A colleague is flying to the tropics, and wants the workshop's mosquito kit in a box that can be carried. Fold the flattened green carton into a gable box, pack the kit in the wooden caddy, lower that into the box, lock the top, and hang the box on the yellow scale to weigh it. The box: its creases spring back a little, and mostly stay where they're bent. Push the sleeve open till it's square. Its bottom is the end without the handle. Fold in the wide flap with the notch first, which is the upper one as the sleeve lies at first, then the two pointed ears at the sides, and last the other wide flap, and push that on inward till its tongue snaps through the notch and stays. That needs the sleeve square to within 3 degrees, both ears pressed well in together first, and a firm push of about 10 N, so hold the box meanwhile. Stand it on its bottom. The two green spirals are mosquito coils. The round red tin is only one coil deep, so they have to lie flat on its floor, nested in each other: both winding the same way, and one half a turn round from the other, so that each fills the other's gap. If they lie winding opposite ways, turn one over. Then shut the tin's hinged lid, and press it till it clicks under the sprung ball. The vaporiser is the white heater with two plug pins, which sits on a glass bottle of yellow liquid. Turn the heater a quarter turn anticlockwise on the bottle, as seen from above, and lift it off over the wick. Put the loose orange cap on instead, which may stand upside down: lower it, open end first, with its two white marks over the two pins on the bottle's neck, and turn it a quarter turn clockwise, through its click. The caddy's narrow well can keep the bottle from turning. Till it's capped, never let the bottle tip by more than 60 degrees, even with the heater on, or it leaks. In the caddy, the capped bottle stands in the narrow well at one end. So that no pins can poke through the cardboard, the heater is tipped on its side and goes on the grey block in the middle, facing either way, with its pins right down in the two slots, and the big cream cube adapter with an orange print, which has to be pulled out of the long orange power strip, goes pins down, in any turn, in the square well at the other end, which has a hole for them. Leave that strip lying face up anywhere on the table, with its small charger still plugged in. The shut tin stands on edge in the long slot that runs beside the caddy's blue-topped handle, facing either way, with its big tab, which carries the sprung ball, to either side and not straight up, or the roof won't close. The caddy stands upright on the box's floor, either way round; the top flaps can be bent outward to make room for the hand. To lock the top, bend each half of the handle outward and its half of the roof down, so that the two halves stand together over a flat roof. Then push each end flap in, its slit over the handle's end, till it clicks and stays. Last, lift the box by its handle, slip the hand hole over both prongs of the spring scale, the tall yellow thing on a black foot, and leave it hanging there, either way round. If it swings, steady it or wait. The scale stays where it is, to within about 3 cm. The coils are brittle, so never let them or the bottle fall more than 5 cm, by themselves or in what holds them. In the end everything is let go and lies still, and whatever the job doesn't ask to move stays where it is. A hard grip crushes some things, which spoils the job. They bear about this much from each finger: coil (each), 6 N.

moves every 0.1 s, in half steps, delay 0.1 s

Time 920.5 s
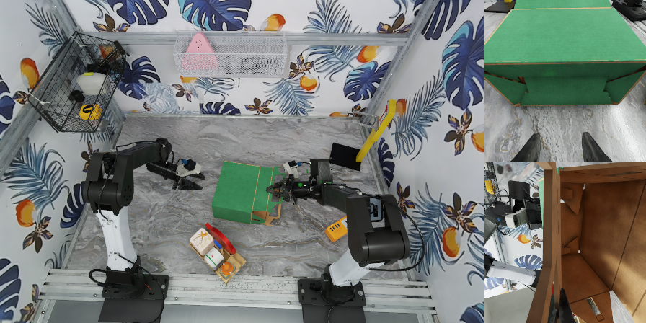C557 R515697351407532516531595493002 L458710365586548484482500402040

R506506497 L498506495491500495500
R506506497 L499506497491500495500
R506506497 L498506499493500496500
R506506497
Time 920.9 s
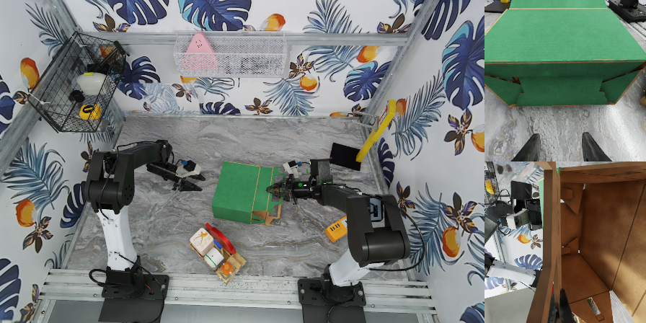C557 R515697351407532516531595493002 L459711363586547482481498402040

R506506497
R506506497
R506506497
R506506497
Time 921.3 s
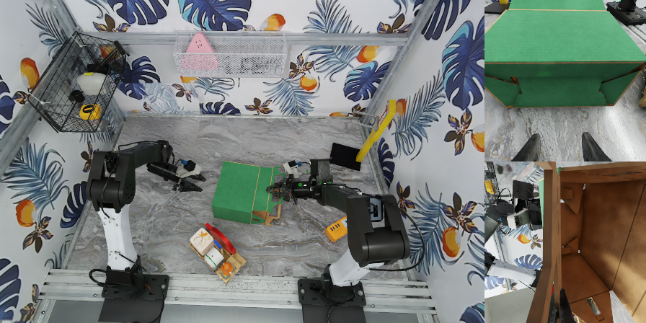C557 R515697351407532516531595493002 L459711363587546481481497402040

R506506497
R506506497
R507492488490502493498 L470482504499496502500
R508478481485502485498 L442462507498494504500
R509460475480500469498 L427426497498474512500
R509444471479496459498 L427400475497458523500
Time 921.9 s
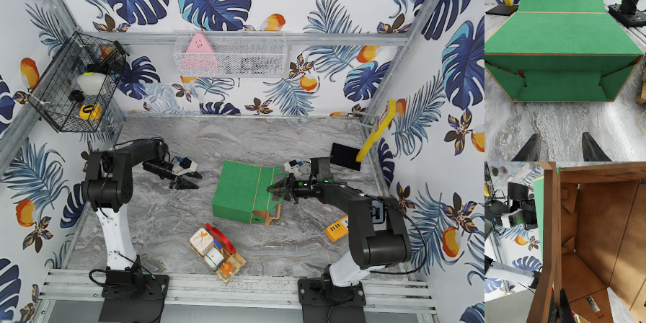C557 R516696351409538517536593489002 L454708365588545485485497401040

R503428470484490450498 L439376453494446533500
R502416471491486445498 L443362458497436539500
R501408482500482445498 L443376467494430540500
R499400497511480447498 L437398469485424540500
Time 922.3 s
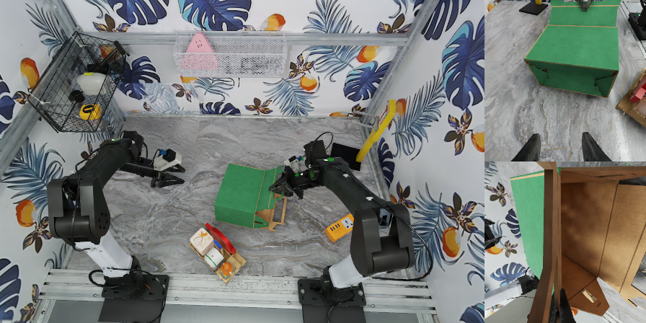C557 R517690347425566506563573474002 L444686359583555507510498401040

R493404512518478450498 L440428477483430536500
R488414518520478454498 L447448480481438531500
R482428520521478457498 L459474492486456522500
R479434523520478459498 L470488502493470517500
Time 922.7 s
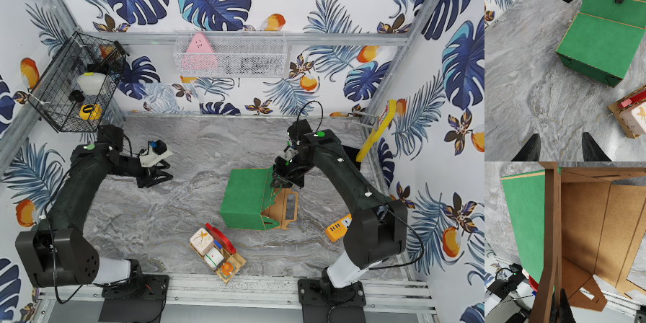C557 R518681346452588497586546478002 L438672354570567526538496408040

R472442526520480463498 L478498504498482512500
R469446529521482466498 L482498508503488511500
R461452531521484477498 L485494508506490510500
R452456533521484486498 L486492509509492509500
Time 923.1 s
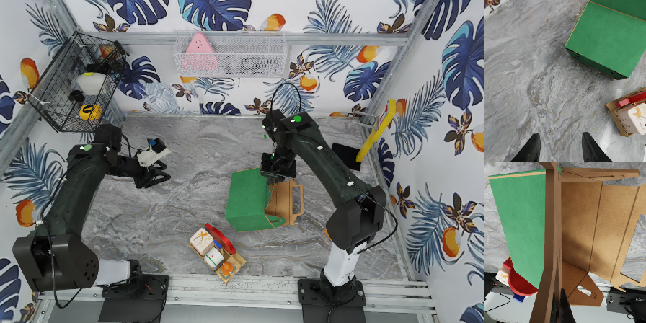C557 R515677346481598493598518487002 L436672354566570527545492411040

R457460529520488501498 L488490509510494507500
R463462519515490515498 L493492510509496505500
R475462505508492518498 L496496507505498503500
R476462503508492523498 L499500506
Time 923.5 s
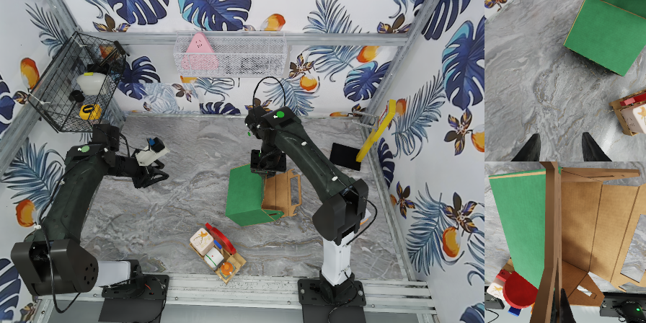C557 R511676350491600498599509492002 L434671354562572531548496412040

R475462505508492523498
R473462504508492523498
R473462504508492523498
R473462504508492523498
